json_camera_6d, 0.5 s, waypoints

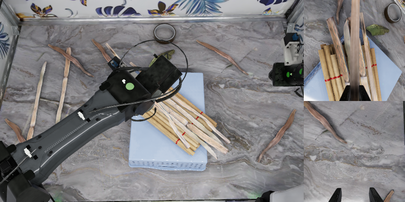R 394 -81 783, 0 -7 100, 100 -1 0, 37. L -23 -31 710, -1 -15 99, 74 -67 -9, 12. Camera 838, -1 -41 -91
{"right": {"position": [0.394, -0.081, 0.783], "rotation": [-0.014, -0.997, -0.072, 1.000, -0.014, -0.001], "gripper": 0.037}, "left": {"position": [-0.023, -0.031, 0.710], "rotation": [-0.677, -0.727, -0.112, 0.736, -0.671, -0.095], "gripper": 0.012}}

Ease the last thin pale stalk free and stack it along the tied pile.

{"right": {"position": [0.394, -0.081, 0.782], "rotation": [-0.020, -0.998, -0.066, 1.000, -0.020, 0.006], "gripper": 0.037}, "left": {"position": [0.042, -0.027, 0.718], "rotation": [-0.791, -0.584, -0.181, 0.605, -0.791, -0.092], "gripper": 0.000}}
